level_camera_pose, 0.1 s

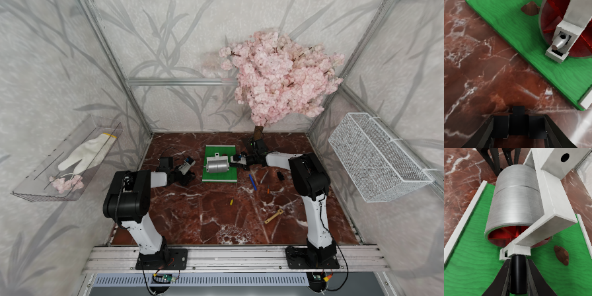R 56 741 494, -86 49 9, -8 -32 94, 15. L -183 775 449, 48 71 51, 73 1 -69, 54. Camera 797, 0 77 64, 100 0 0
R514685374414549509492468594015 L454694362548571551573501431054

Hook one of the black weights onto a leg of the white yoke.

R514685374414549509492468594000 L454687362548571551573500431013
